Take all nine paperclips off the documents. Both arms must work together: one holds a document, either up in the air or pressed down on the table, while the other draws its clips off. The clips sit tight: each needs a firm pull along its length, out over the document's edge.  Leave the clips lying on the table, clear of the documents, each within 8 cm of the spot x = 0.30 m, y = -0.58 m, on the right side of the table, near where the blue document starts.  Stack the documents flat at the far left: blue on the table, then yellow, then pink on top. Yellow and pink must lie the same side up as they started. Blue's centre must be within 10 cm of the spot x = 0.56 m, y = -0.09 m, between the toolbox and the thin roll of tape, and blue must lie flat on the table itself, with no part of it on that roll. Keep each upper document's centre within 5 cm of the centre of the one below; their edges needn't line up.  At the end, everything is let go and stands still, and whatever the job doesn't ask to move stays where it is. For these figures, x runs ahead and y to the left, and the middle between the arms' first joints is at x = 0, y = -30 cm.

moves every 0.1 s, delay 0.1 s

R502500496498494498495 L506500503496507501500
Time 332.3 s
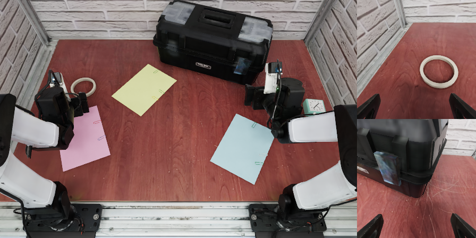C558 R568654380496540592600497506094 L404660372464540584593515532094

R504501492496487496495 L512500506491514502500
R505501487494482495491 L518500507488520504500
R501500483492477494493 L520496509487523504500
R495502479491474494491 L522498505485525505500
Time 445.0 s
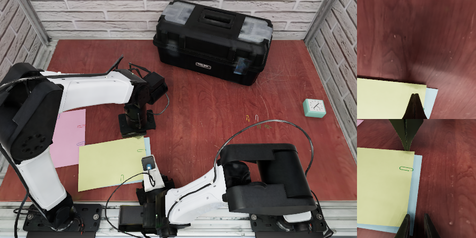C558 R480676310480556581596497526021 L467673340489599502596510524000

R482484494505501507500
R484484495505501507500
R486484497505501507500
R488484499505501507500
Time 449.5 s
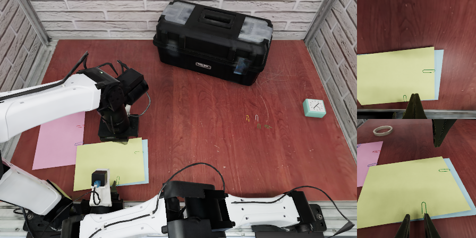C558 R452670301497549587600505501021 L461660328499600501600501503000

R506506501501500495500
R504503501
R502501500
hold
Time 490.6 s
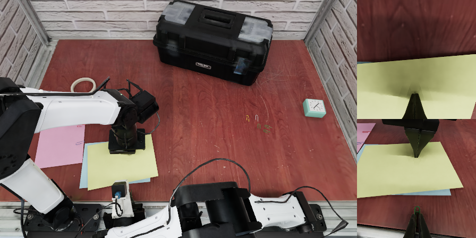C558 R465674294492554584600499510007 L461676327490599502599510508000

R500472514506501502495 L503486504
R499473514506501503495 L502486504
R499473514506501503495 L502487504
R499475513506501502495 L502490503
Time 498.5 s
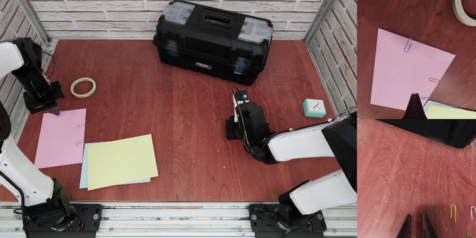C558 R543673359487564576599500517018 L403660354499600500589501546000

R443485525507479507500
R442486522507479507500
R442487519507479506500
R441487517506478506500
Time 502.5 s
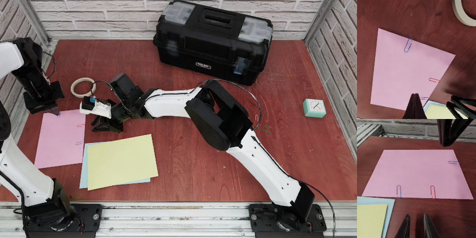C558 R429672346416552482481503598021 L403660354499600500589501546000

R488501483499491503500
R491502485498493503500
R493502488498494503500
R494503489498495503500
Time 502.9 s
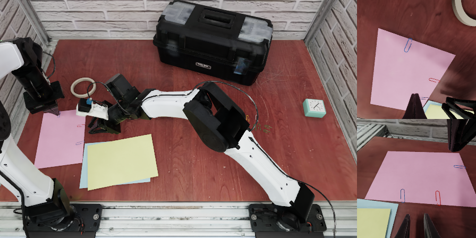C558 R427672344417551479478503597021 L403660354499600500589501546000

R494503489498495502500
R494503489498495502500
R495502491499495502500
R496500493499497502500
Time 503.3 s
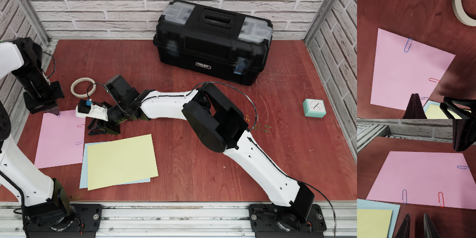C558 R426673342417550476475504597021 L403660354499600500589501546000

R498497497
R499497500
R499497502
R499498502
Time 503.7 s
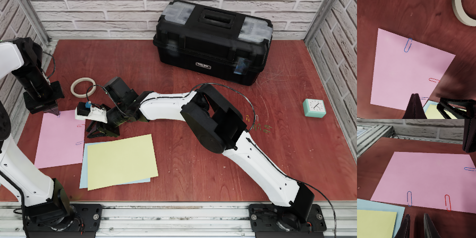C558 R426673341417550474473505596021 L403660354499600500589501546000

R499498502
R499498502
R500499502
hold
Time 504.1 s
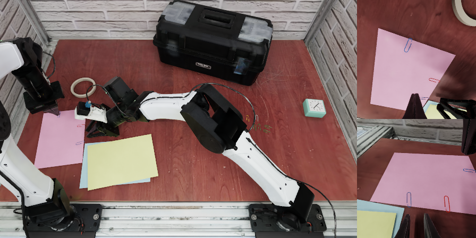C558 R426672341417549474473504596021 L403660354499600500589501546000

R497500497501498500500
R494500493501496500500
R492500490500494500500
R493504486499494499500
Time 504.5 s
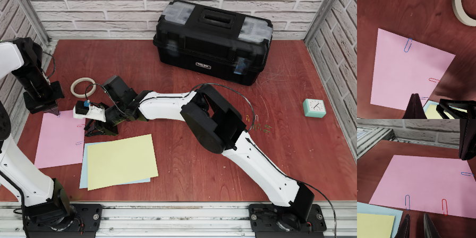C558 R423670341416547473471501596021 L403660354499600500589501546000

R496508485499494498500
R498510486499494497500
R498509488499494497500
R498507489499494497500
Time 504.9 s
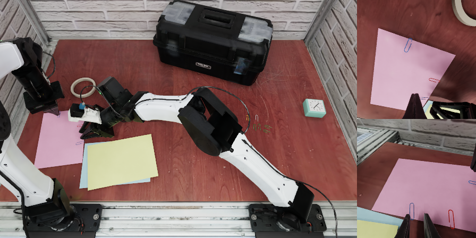C558 R421671338417547470466501594021 L403660354499600500589501546000

R500507490498496497500
R502508492498497497500
R503508493498498497500
R503508494498498497500
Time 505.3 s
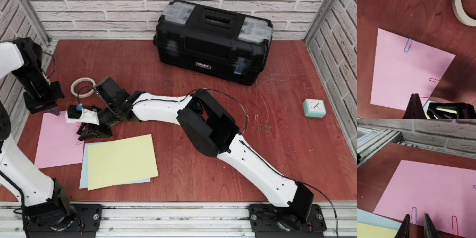C558 R420670337418547468464501593021 L403660354499600500589501546000

R503508495499499498500
R503507495
R503507496
R503507496
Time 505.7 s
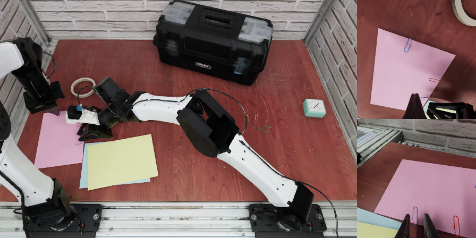C558 R420671336418548467464501593021 L403660354499600500589501546000

R503507497
R503505498
R502503499
hold
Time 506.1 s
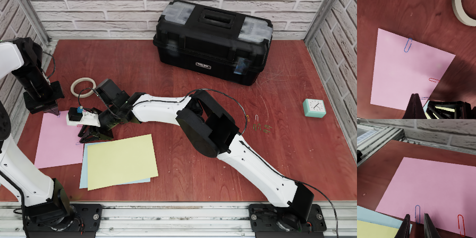C558 R421673335419549467463503593021 L403660354499600500589501546000

hold
R499498501
R499498501
R499498501
R499498501
R499498501
R499498501
R499498501
R499498501
R492498498
R486498495500502500500
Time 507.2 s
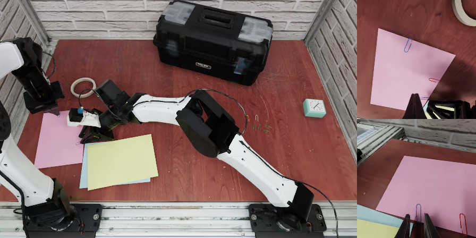C558 R421673335419549467463503593021 L403660354499600500589501546000

R487503495
R494510497
R498516502500503499500
R499518507500504499500
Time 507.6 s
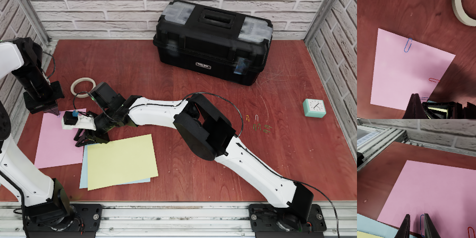C558 R418673332420548465462503592021 L403660354499600500589501546000

R502522507500504497500
R506527505499504494500
R508528504499505493495
R510533504498505491495
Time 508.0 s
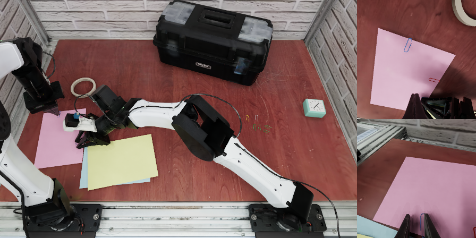C558 R418676333419548465462503593019 L403660354499600500589501546000

R510533503498505491492
R511532503497504490495
R511532502497504490494
R511531502497504491500
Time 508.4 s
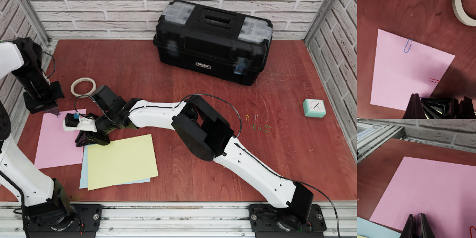C558 R418676333419548466463502593011 L403660354499600500589501546000

R510530502497504491500
R510530502497504491500
R510529502497504491493
R510528501497503492493
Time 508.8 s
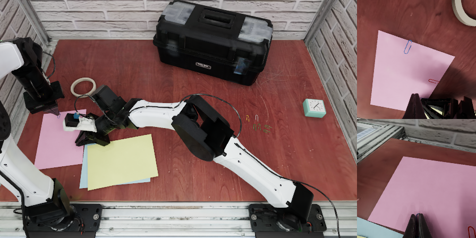C558 R418676333419548466463502593001 L403660354499600500589501546000

R505516503498503496500
R501502504500502500500
R501499504
R502498504
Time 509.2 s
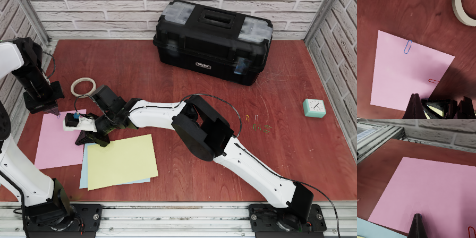C558 R418676333419548466463503593000 L403660354499600500589501546000

R502491505
R502485505
R502477505
R501470505
R501470505
R501471505
R499470506
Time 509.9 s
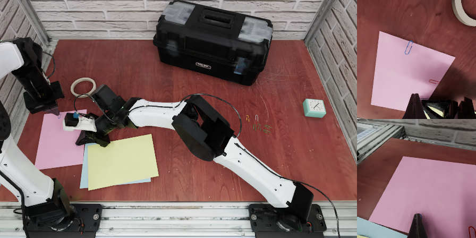C558 R418676333420549466463505593000 L403660354499600500589501546000

R499470506502502502500
R498470506502502502500
R498470506502502503500
R497472506503501504500
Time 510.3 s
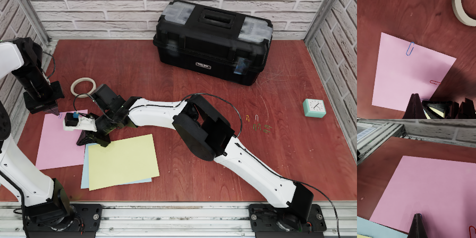C558 R419675333421552466464507593000 L403660354499600500589501546000

R495472506503500505500
R494476504503500506500
R495482503503500505500
R496490501502499504500
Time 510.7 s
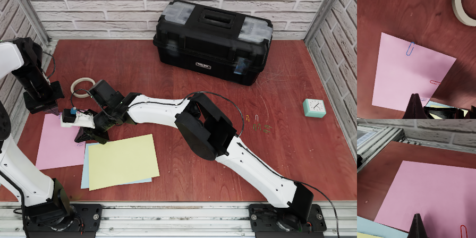C558 R419669333420550467465505594000 L403660354499600500589501546000

R498497501
R499502500
R499503500
R499503499
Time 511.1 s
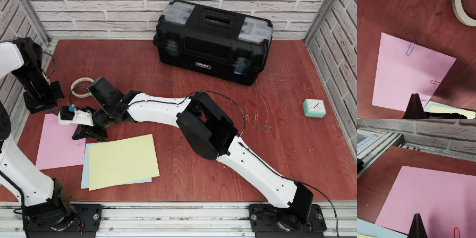C558 R418668334419549468465503594000 L403660354499600500589501546000

R500504499
R500504499
R500504499
R500504498
R500505499
R501506499
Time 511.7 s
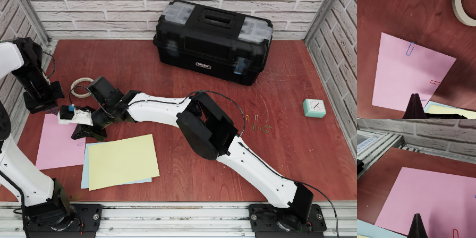C558 R418667334419548468464502593000 L403660354499600500589501546000

R501506499
R501507499
R501507499
R505515499499501499523
R509524498499502499523
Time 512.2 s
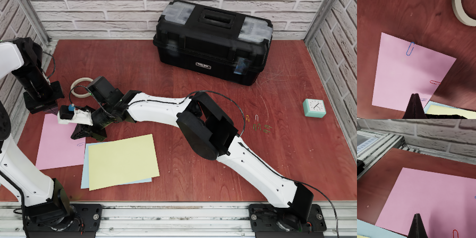C558 R417667334418548468464502593007 L403660354499600500589501546000

R510523497499502498517
R507512499
R500498503
R498499504
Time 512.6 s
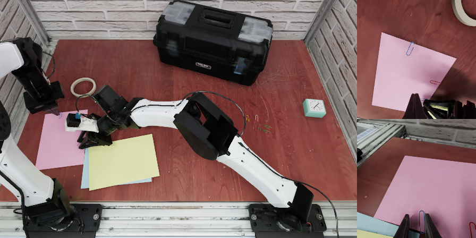C558 R420674332419549467464504593023 L403660354499600500589501546000

R499506503
R500512502
R504521501498502496500
R508529500497503493500
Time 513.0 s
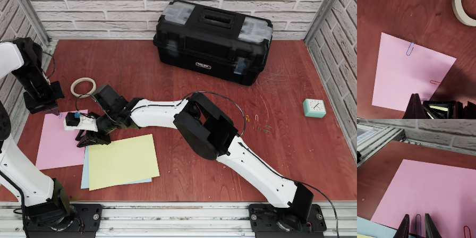C558 R419674333418548468464501593023 L403660354499600500589501546000

R511532498496503491493
R512531498496503490493
R512531498496503490491
R512530498496503490495
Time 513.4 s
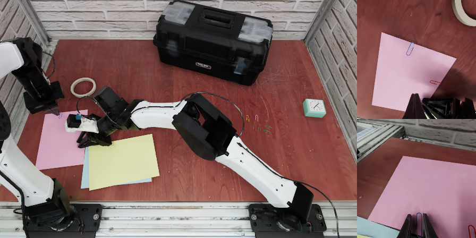C558 R419676333418548467464502593015 L403660354499600500589501546000

R512530498496503490494
R512530498496504490500
R512530498496503490500
R512529498496503490500
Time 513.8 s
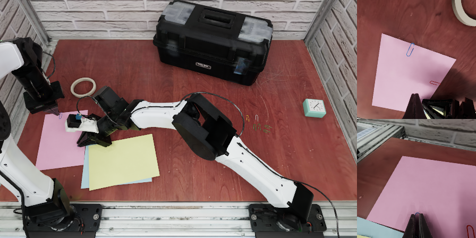C558 R419676333418548467464502593008 L403660354499600500589501546000

R511528498496503491493
R510527498497503491493
R506514499498502495495
R501501501500501499495
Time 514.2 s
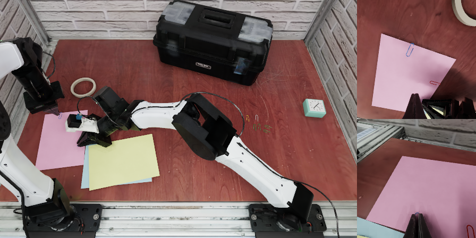C558 R419676333418547467464502593007 L403660354499600500589501546000

R501497501500501499495
R502494501
R502488501
R502482501
R502475501
R502467501
R501468501
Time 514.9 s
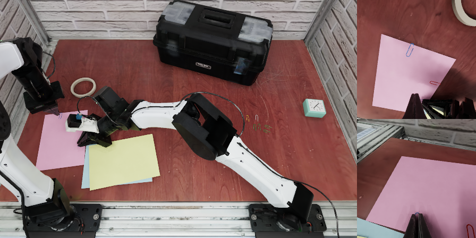C558 R420676333419548467464503593007 L403660354499600500589501546000

R500468502
R498469502
R498469503
R497469503
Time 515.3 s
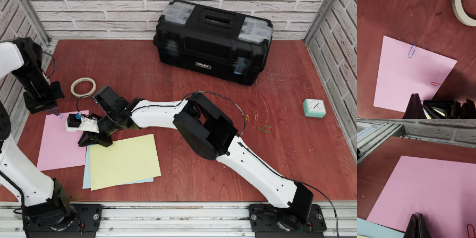C558 R420676332419550467465504593007 L403660354499600500589501546000

R497469503
R496470503502501503495
R495472503502500505495
R494476503502500506495
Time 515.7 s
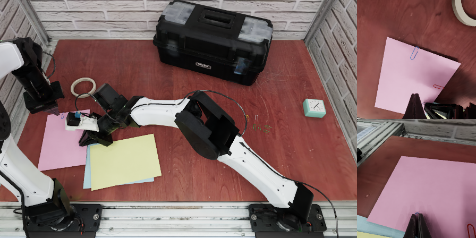C558 R422674332421553468466507594007 L403660354499600500589501546000

R492479503503499507495
R492481503503499507495
R493483503503499506495
R494486502503499506495
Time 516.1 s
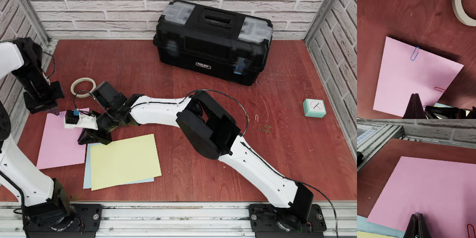C558 R421671333420552468467506594007 L403660354499600500589501546000

R496490501502499504495
R498494500501499503495
hold
hold
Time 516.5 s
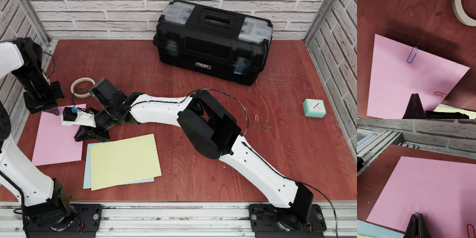C558 R420668334418549469466502594007 L403660354499600500589501546000

R501502498
R501503498
R501503499
R501503499
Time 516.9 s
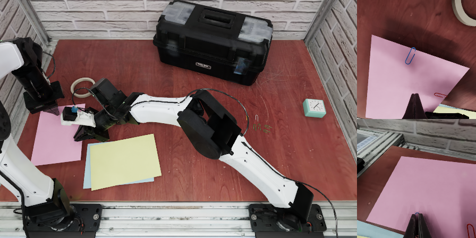C558 R420668333418548469466502594007 L403660354499600500589501546000

R501503499
R501503499
R501503499
R501503500
R505497493500502499495
R509490486500504499495
R506488483500512499495
R495484485501519501495
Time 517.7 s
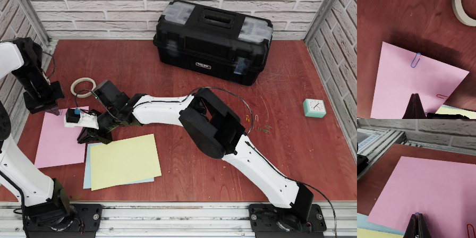C558 R424667330418550472471505595007 L403660354499600500589501546000

R488487484502524502495
R488493485502527502495
R494497490502530502495
R498497496502532502495
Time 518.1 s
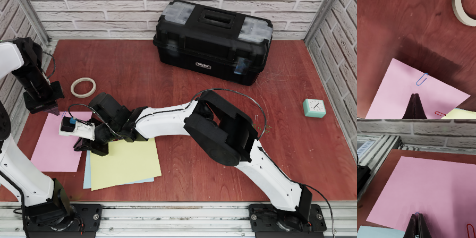C558 R423666322415552487487505599007 L403660354499600500589501546000

R501494499502532503495
R503490500503532504495
R506490500503532504495
R509491499502532503495
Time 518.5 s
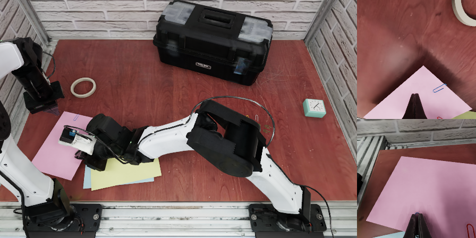C558 R425666317415552509513503599007 L403660354499600500589501546000

R512492499502532503495
R515493500502532503495
R519495500502533503495
R522495500502533503495
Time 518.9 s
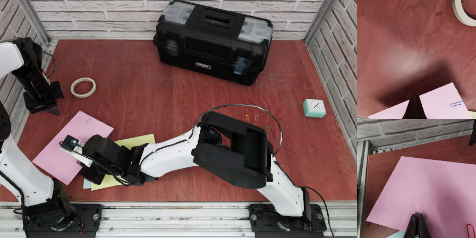C558 R428665313420552530537502593007 L403660354499600500589501546000

R525496500502534502495
R528496499502534502495
R531498500502533501495 L514500495
R535501500502532500495 L529500490
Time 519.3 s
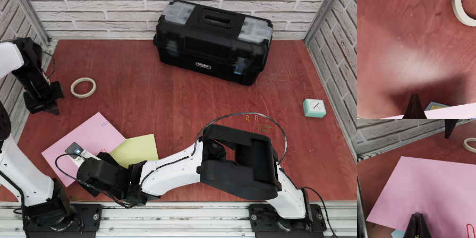C558 R433663310430551550559503580007 L403660354499600500589501546000

R532503502503528499495 L532500488
R532504502503527498495 L534496485502500500500
R533505501503527498495 L533494484503498501500
R529503501503525499495 L528495484503497501500
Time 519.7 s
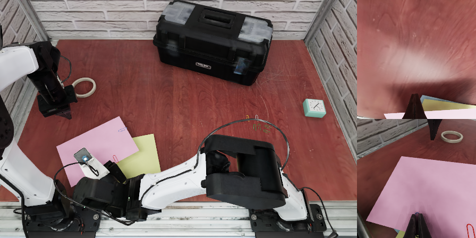C558 R440664308443552564576502565007 L415661349500600498591501542000

R525500500504523500495 L530496482503497500500
R524499501504523500495 L529497480502497500500
R522502502504520499495 L526498481502497500500
R522513499505516498495 L527497478502497500500
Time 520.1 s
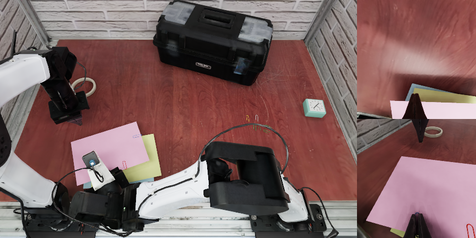C558 R445663307454551572586505551007 L426660344500600498592501540000

R523524496505512496495 L527498474502497500500
R521528495505509495495 L524499476502497500500
R518534497505506494495 L521506476502497500500
R516538501506505494495 L519515476501496500500
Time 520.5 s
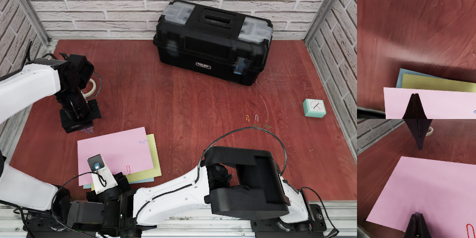C558 R447665304457551575589507546007 L434660336500600499592501539000

R514538503506505494495 L515527480501496500500
R511536503506504495495 L511532490502496500500
R509527502506504496495 L511524487504495500500
R509521502506504497495 L515515479504496499500
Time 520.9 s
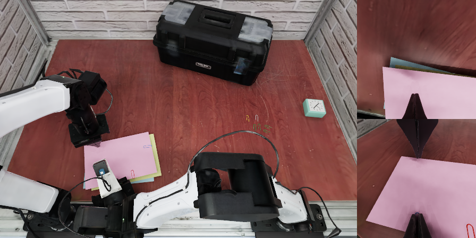C558 R449672305460552575589505545007 L439669329499600497592502539000

R509518502506503497495 L513507481504497499500
R509518502505503496495 L506504493504496499500
R510519502505503495495 L501507503504495499500
R511519501505503494495 L499514503502496500500
